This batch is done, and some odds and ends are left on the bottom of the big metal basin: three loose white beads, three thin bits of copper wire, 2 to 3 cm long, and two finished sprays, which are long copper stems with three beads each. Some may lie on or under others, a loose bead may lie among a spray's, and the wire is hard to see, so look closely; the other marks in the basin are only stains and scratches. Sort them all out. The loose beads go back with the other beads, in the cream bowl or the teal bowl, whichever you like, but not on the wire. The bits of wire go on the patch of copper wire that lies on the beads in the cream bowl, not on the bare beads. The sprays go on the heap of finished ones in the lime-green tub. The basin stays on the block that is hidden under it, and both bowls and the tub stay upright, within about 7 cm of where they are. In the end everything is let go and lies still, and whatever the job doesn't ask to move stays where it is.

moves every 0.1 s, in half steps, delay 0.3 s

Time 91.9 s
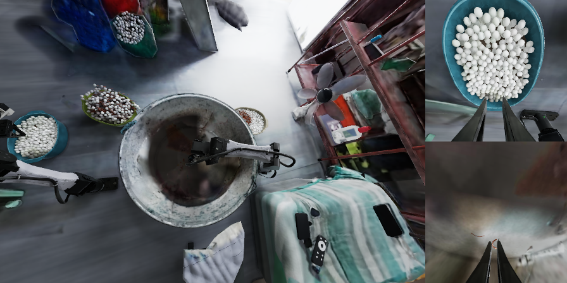C571 R530681278505600497478504598007 L304677298504600495598497520023

R491470501499500508500
R494478500499500508500
R501488498
R503490497
R505490498
R504490500
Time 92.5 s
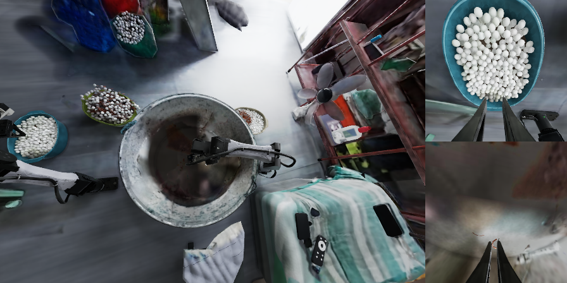C571 R529679278502600497478504598007 L304677298504600495598497520023

R504494500
hold
R503502499
R504504500
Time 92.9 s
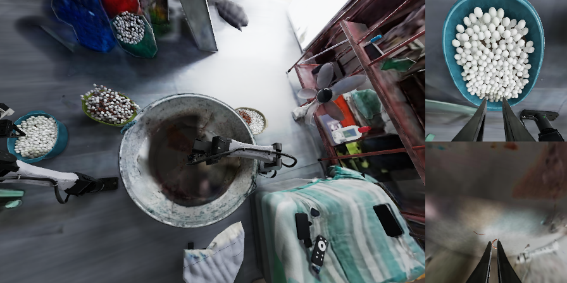C571 R529677277501600496478504598007 L304677298504600495598497520023

R504504500
R502504501
hold
hold
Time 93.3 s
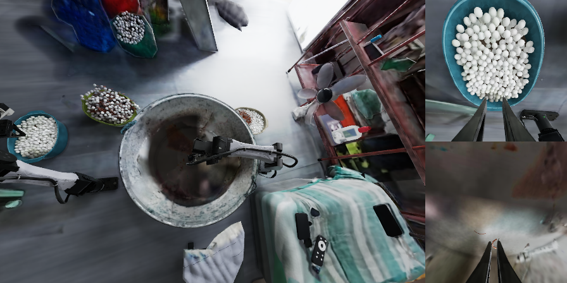C571 R529677277501600496478504598007 L304677298504600495598497520023

R501478503502502501500
R504456506502504505500
R506426522505510519500
R510402534509516532500
R526396549511524539500
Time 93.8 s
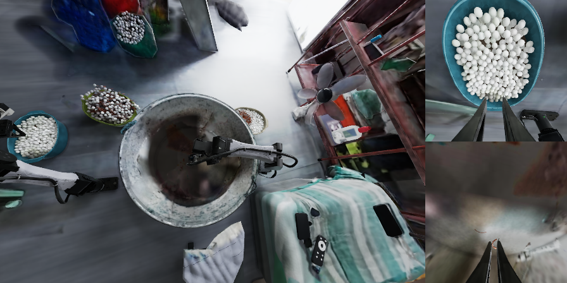C571 R530677277503600496478505597007 L304677298504600495598497520023

R542408557513530537500
R550424565513534533500
R554432571513538527500
R553430577513540522500
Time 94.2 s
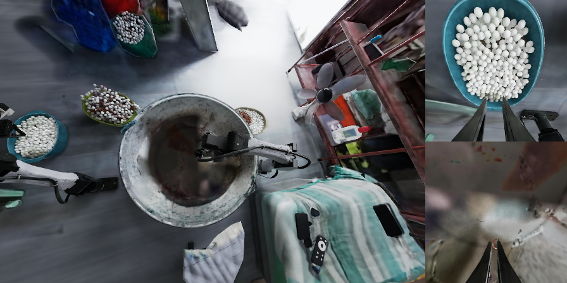C571 R534662281486599499485499599007 L304677298504600495598497520023

R554424581512540518500
R553420583510540517500
R550410584512540520500
R550408580515538523500
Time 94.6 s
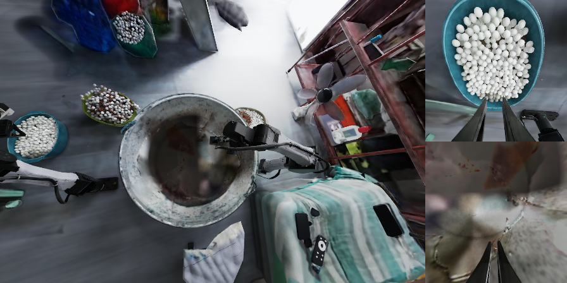C571 R544649290470595508503493600007 L304677298504600495598497520023

R552410574515536523500
R551426567513534520500
R547438566512532520500
R548452564509530516500
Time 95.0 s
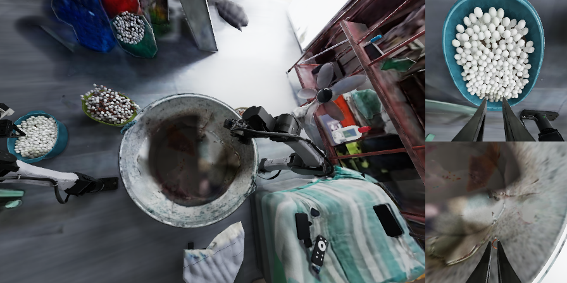C571 R554636302464591519524490597007 L304677298504600495598497520023

R549456567509530514500
R550464565506530511500
R550470565504528510500
R550482565501528509500
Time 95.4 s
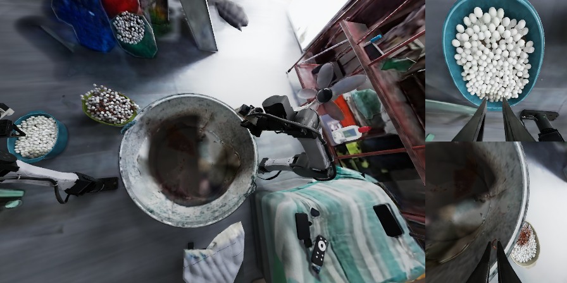C571 R564628311460587530542488590007 L304677298504600495598497520023

R550492563500526506500
R547506561495526502500
R545520561492524499500
R538540560486522497500
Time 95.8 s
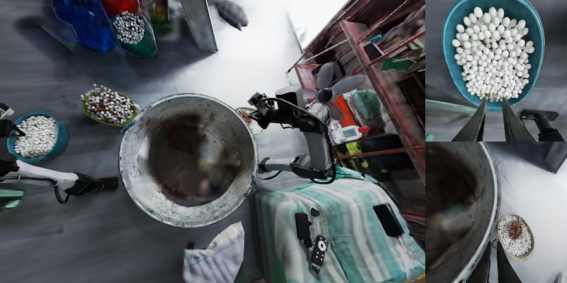C571 R573625321463585538558489581007 L304677298504600495598497520023

R532558560480522492500
R525576557474520490500
R523584556472520489500
R523588550470522488500
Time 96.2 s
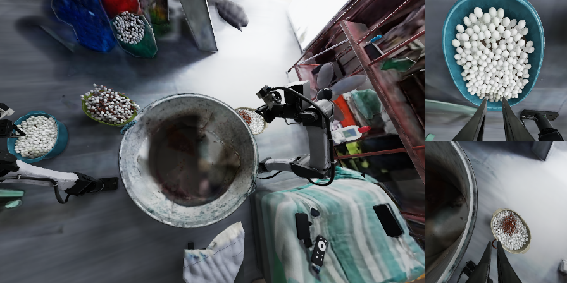C571 R582627329468586540569492572007 L304677298504600495598497520023

R522588547472522489500
R521592545472522489500
R521592545472524489500
R521594545473524487500
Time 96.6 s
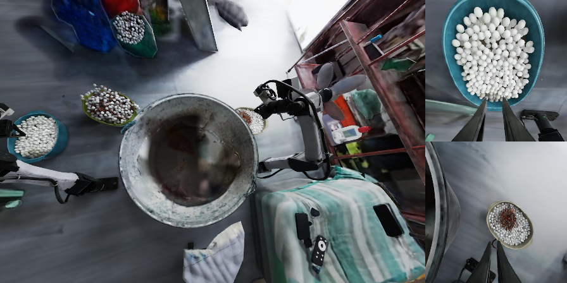C571 R587638335477592531576497565007 L304677298504600495598497520023

R521594545474526485500
R524596542474526485500
R525598540474528485500
R527598536474528483500
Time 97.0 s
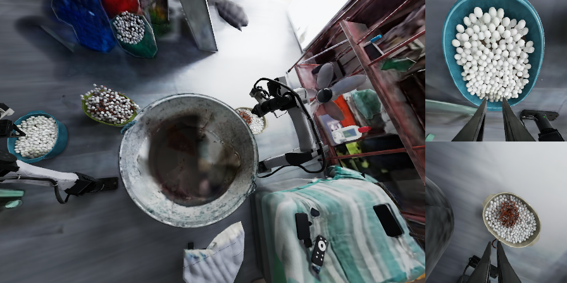C571 R589650339484597519582502558007 L304677298504600495598497520023

R525600534476528484500
R524602531479528483500
R524596527480526486500
R521576519485520488500
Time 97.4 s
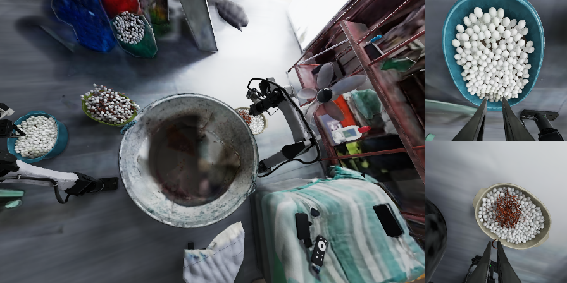C571 R592663343491599507588505547007 L304677298504600495598497520023

R518566516489516489500
R516560515491512490500
R516562515491510490500
R515554512491508490500
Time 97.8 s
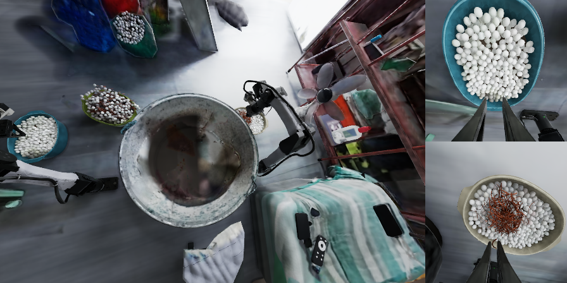C571 R593674345496600500592504538007 L304677298504600495598497520023

R513548510493508491500
R513544510494506493500
R513546510494506493500
R513546510494506493500
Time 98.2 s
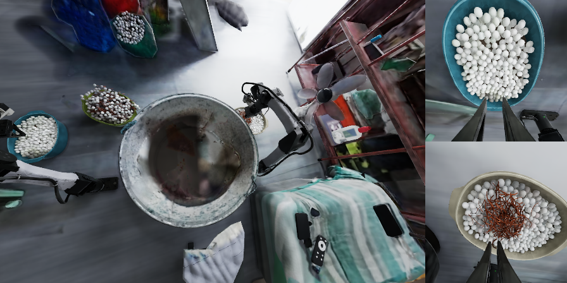C571 R594679345497600498593503536007 L304677298504600495598497520023

R512540509494506493500
R510540508494506493500
R512542509494506493500
R512542507494504493500
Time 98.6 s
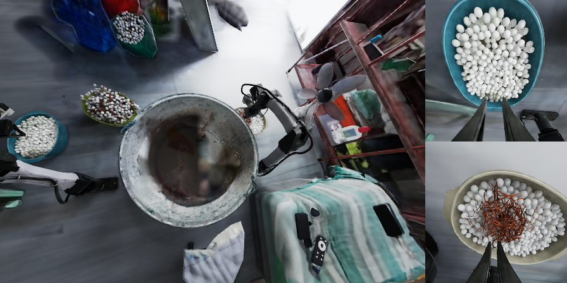C571 R594682345498600497594503535007 L304677298504600495598497520023

R512536507494504493500
R512532509494504493500
R510528508496504494500
R510528508496504494500
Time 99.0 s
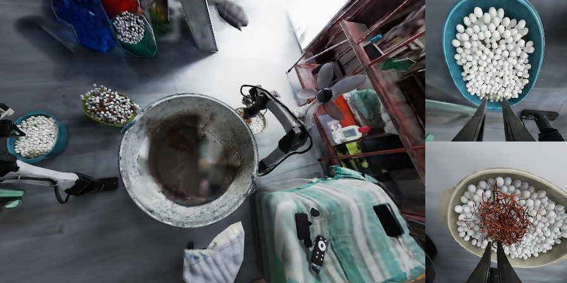C571 R594684345498600497594503534007 L304677298504600495598497520023

R510528508496504494500
R510524506496504494500
R507514505
R504504501
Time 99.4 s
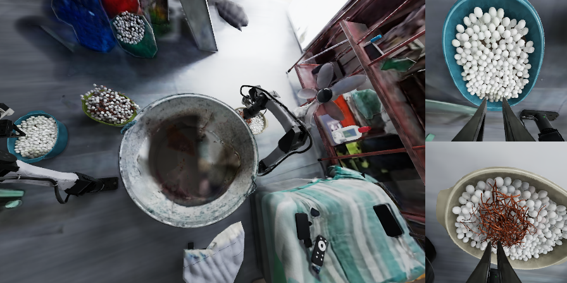C571 R594685346498600496594503534007 L304677298504600495598497520023

R501500503
hold
hold
R500500500500500500517
